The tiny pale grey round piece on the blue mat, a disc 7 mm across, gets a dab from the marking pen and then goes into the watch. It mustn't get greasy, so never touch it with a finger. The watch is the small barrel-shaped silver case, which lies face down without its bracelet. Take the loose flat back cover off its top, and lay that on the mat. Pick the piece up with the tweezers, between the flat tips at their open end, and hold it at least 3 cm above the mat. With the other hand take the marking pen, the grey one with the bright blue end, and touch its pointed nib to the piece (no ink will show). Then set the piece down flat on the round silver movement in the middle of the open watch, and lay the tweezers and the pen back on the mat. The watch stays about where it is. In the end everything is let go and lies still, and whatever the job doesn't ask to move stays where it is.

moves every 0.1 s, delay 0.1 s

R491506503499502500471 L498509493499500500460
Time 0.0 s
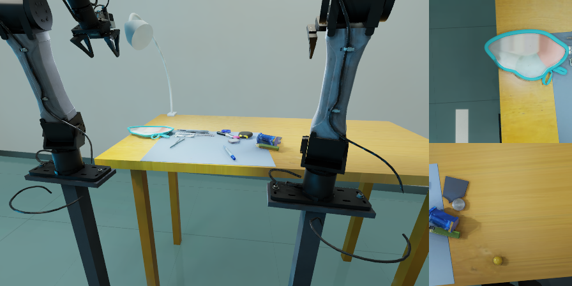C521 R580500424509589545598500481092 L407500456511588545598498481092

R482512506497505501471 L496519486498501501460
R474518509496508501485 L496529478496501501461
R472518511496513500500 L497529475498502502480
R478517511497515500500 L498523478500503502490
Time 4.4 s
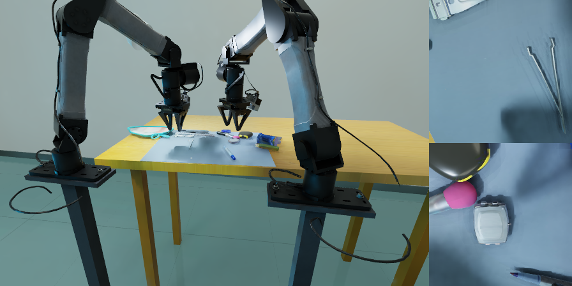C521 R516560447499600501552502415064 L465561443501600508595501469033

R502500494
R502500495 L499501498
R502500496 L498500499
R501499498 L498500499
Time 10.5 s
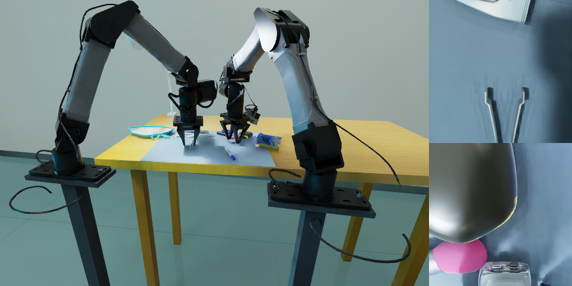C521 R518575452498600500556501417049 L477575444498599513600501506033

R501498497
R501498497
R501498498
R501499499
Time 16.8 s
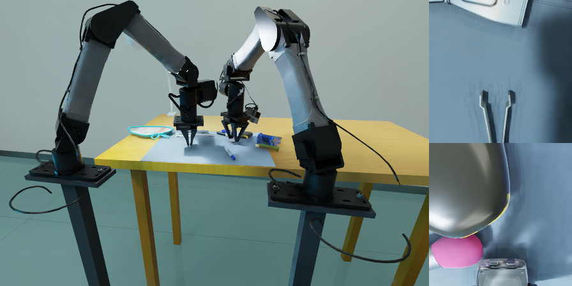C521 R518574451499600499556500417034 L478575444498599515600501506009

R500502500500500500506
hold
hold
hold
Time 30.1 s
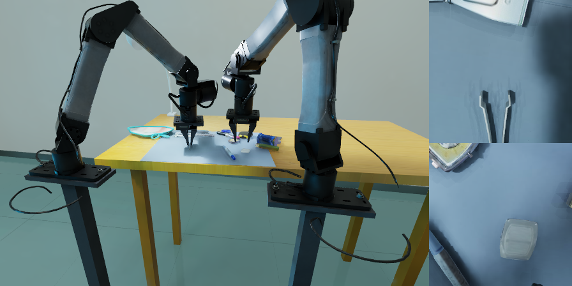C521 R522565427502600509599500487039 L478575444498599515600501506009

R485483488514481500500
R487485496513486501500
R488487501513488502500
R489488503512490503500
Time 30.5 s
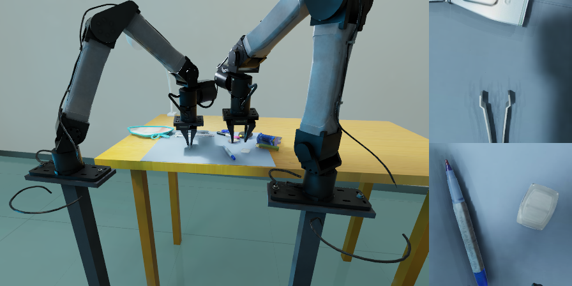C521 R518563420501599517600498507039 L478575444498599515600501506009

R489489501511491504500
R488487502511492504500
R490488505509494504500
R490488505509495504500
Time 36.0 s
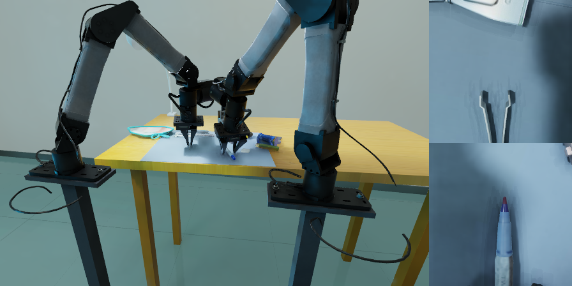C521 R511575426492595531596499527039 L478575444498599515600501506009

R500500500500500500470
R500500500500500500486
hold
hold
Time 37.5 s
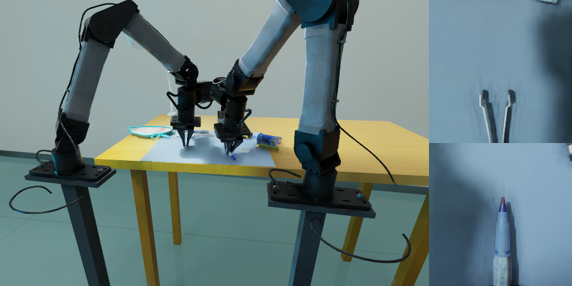C521 R511575425492595531596499529011 L474574441493599510600506506009

R500480503503489502500 L511479492504516493500
R500483501503487502500 L513482496504520493500
R500484500503486502500 L514485497504523493500
R500485499503485502500 L514486497503525492500
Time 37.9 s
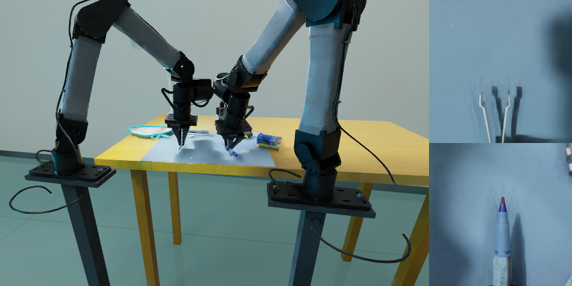C521 R511572426488594532592499539011 L471572435493599509599507493008

R500486498503484502500 L515486497504527491500
R500487498504483502500 L517485497504528490500
R499486498504482503500 L519485497505529490500
R499486498504481504500 L522486498505530489500
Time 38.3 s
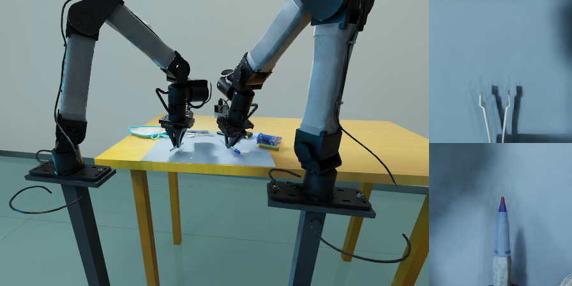C521 R511570426482593531586499552011 L468572430493600506595508470008

R498485500505480504500 L522487498505531489500
R497485499505480505500 L523488499505531488500
R496484499505479505500 L524488499505531488500
R496483499505478506500 L525488499505531487500
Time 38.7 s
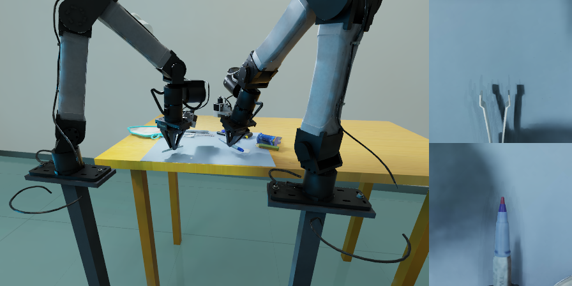C521 R512568426475592529575500566011 L465572424494600503584507445008

R496483499505477506500 L525488498504531487500
R496483498505476506500 L525488498504531487500
R496482497505475506500 L526489497504531487500
R496481496504474507500 L526489497505531488500
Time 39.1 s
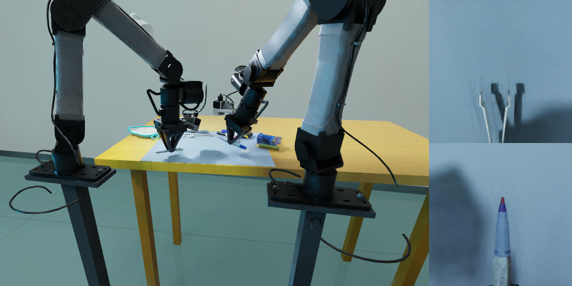C521 R512566427466590526561500579011 L464572420495600501566504425008

R496479496504473507500 L526490496504531488500
R495478498503473508500 L526491497504530487500
R494480498503479506500 L526490501504522487500
R495483496501480506500 L527491502505520487500
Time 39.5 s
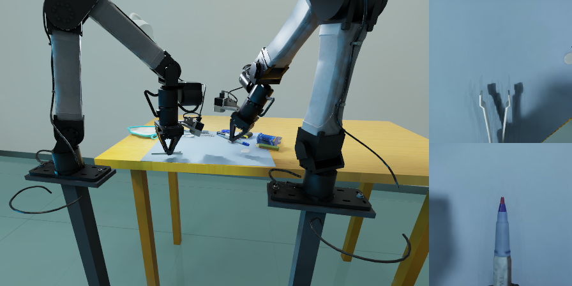C521 R513563427456588521542499591011 L462572415495600499543501410008

R496488493499482505500 L529490503505519487500
R498489494498483505500 L528491502505518487500
R497489495499485505500 L529492502504516487500
R497489494498486505500 L530493502504514487500
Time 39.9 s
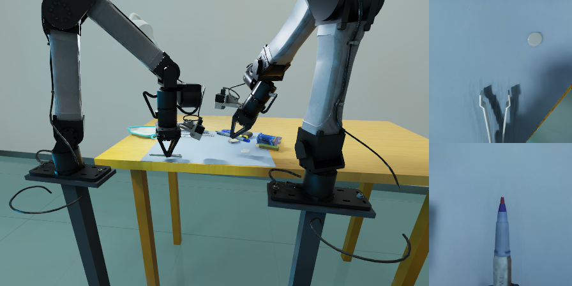C521 R513561427451586515527498596011 L462573412495600498529500404008

R497489494498488505500 L531493502504513487500
R498490494498491504500 L530493504505510487500
R497491494498494504500 L529493506505507487500
R496492494497496503500 L529492508504504487500
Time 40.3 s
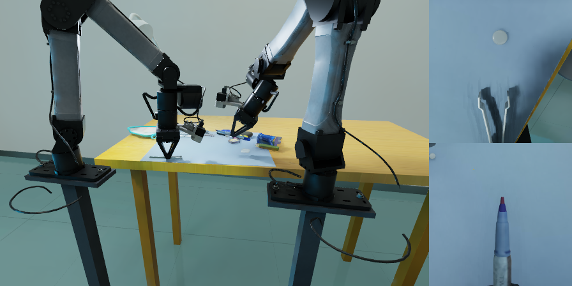C521 R513560427448585511517497598011 L462574411495600498520499402008

R497492495497498503500 L529491509504503487500
R497492496497499503500 L529490509504503487500
R498493497497499502500 L529490510505503487500
R498495497 L527490509504502488500
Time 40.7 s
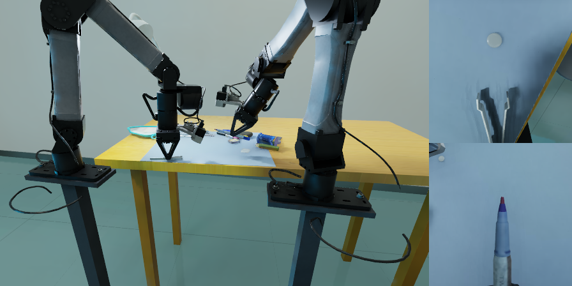C521 R513559427447584509515499599011 L463574411497600498518499402008

R499497498 L524491508504502490500
L519493506503501492500
L514495504502501495500
L508496503501500497500
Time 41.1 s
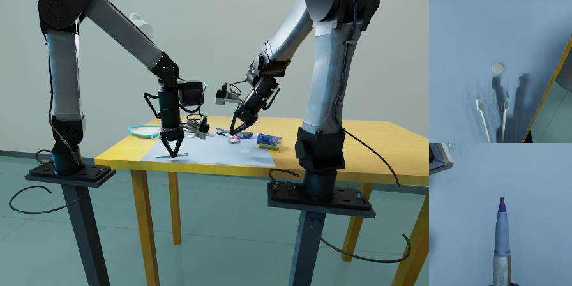C521 R512558426446584507515501599011 L467572412504600501516500401008

L504498502
hold
hold
hold
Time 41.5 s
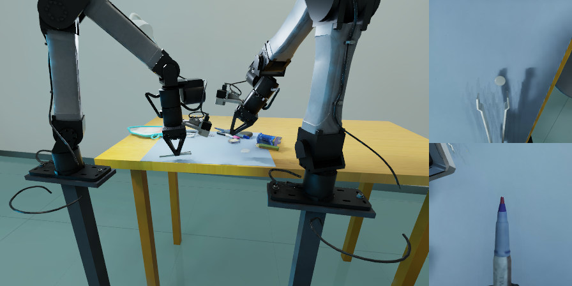C521 R512558426446584507515501599011 L469572413506600502516501401008

L500501498499500503500
L501503497499500506500
L501505497499500506500
L494510495498499508500
L486515495498498510500
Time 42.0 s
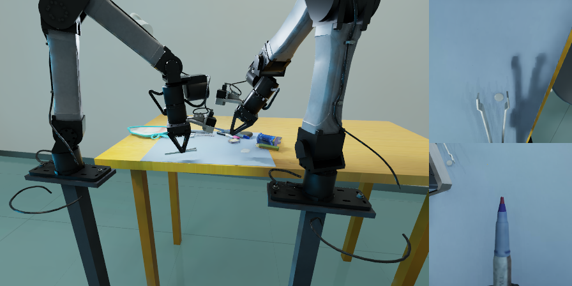C521 R512558426446584507515501599011 L474569413510600503514501401008

L485515496498498509500
L486515496498498509500
L486515497498498508500
L486516497498498508500
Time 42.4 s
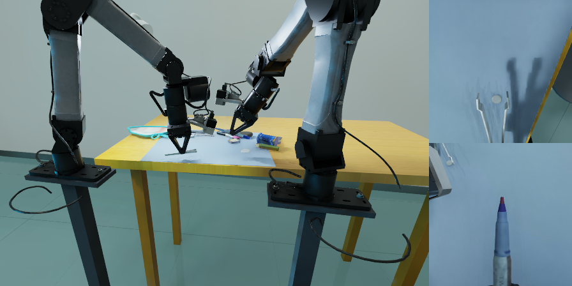C521 R512558426446584507515501599011 L474570413508600502514501401008

L486516497498498508500
L486516497498498508500
L486517497498498508500
L487516497499498507500
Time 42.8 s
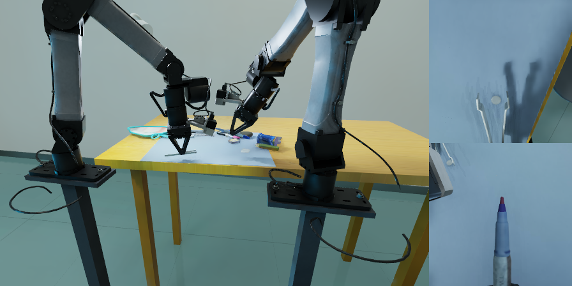C521 R512558426446584507515501599011 L473571413508600502514501401008

L487517497499498507500
L487517497499498507500
L486518497498498508500
L486518496498498508500
L486517497499498507500
L486516497499498507500
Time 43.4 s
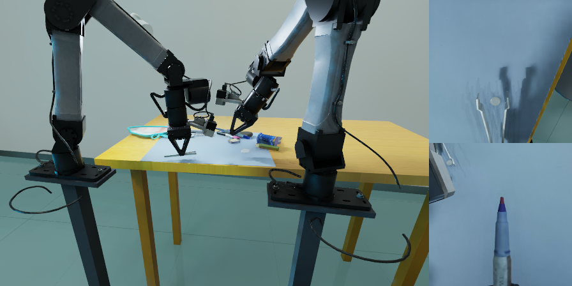C521 R512558426446584507515501599011 L473572413507600502514501401008

L487515497499498507500
L487514497499498506500
L490510498500498505500
L494504500
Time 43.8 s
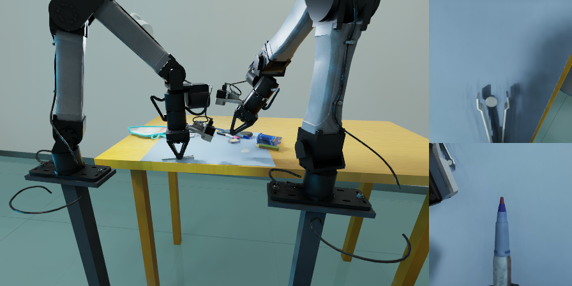C521 R512558426446584507515501599011 L471575412503600500515500401008

L498502501
L498501501
L499501501
hold
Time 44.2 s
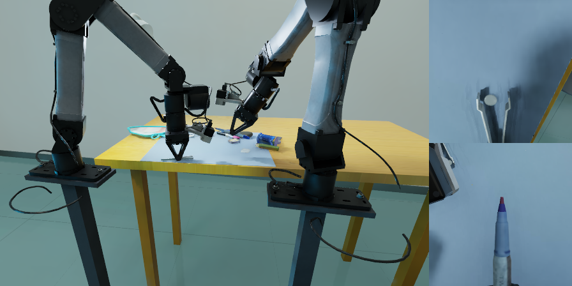C521 R512558426446584507515501599011 L470575411502600500516500401008

hold
L499497501
L499494501
L498493501500500502500
L497491502500500504500
L496491502500500504500
L496491502500500504500
L498493502
L499493502
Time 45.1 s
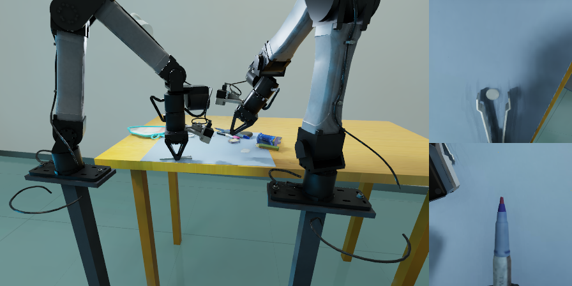C521 R512558426446584507515501599011 L469575412499600500516501401008

L501494502
L501495502
L501496502
L501497502
L501497502
L501498502
L501498502
L501499502
L501500502
L501501502
L501501502
L501501502
L501501502
L501501502
L501501502
L501501502
L501501502
L501501502
L501499502
L501496502
L501496502
L501496502
L501497502
L501498502
L501498502
L501499502
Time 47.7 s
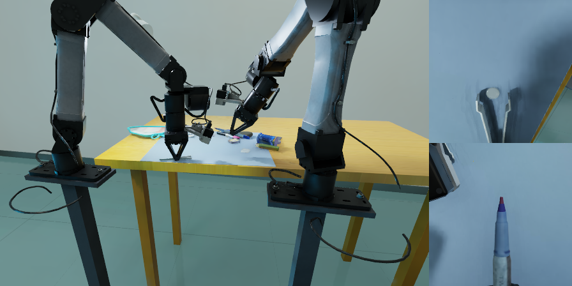C521 R512558426446584507515501599011 L469575412498600500516501401008

L501500502
L501501502
L501500502
L501500502
L501500502
L501501502
L501500502
L501500502
L501500502
L501500502
L501497502
L501493502
L501492502
L501490502
L501491501
L500492501
L500493501
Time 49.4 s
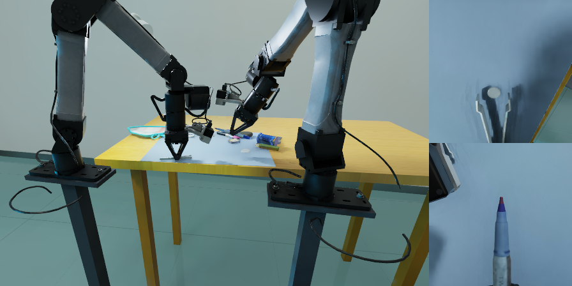C521 R512558426446584507515501599011 L469575412498600500516501401008

L500495501
L500495501
L500497501
L501498501
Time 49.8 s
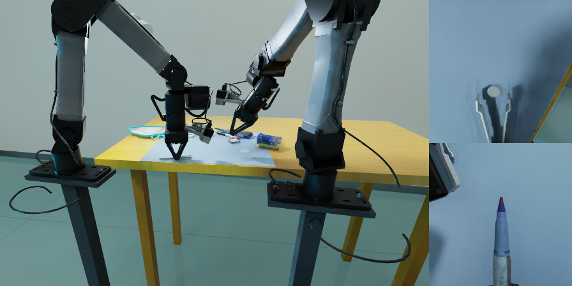C521 R512558426446584507515501599011 L469575412498600500516501401008

L501499501
hold
L501499501
L501500501
hold
L501501501
L501501502
L501501502
L501501502
L501501501
L501501501
L502501501
L502501501
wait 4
L502497501
L503493501
L503492501
L504490501
L501491500
L499493499
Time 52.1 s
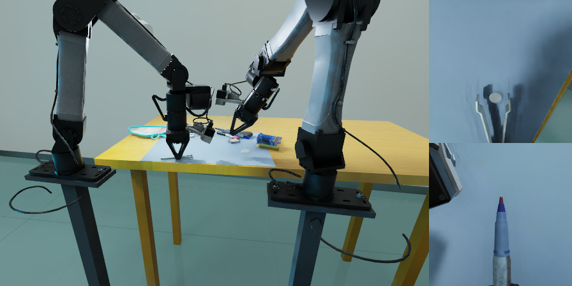C521 R512558426446584507515501599011 L470575412498600501516501401008

L498495499
L498496499
L497497499
L497498499
L497499499
L498500499
L498500499
L498499499
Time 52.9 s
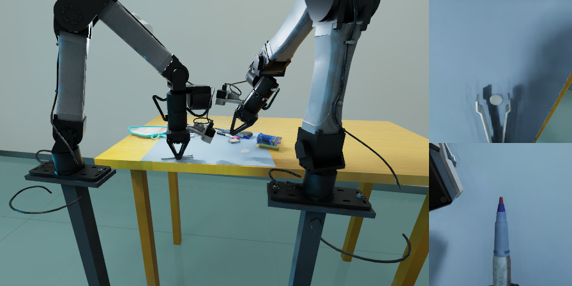C521 R512558426446584507515501599011 L470575412498600500516501401008

L498499500
L499500500
L499500499
L498501499
L498501499
L498501499
L497501499
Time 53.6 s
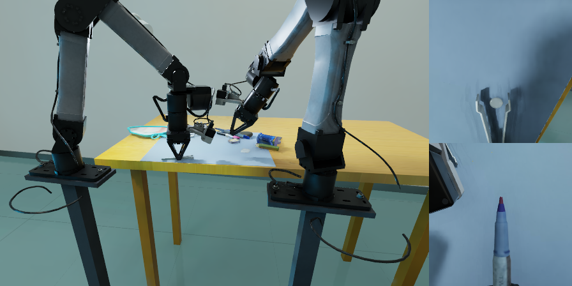C521 R512558426446584507515501599011 L471575412498600500516501401008

L497501499
L497501499
L497501499
L497501499
L497501499
L497501499
L497501499
L497497499
L497492499
L497489498
L496487498
L496486498
L495486498
L497487499
L498487499
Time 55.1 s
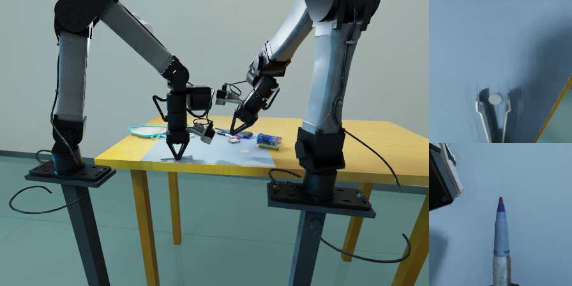C521 R512558426446584507515501599011 L470575412497600500516501401008

L499489499
L499490499
L499492500
L499495500
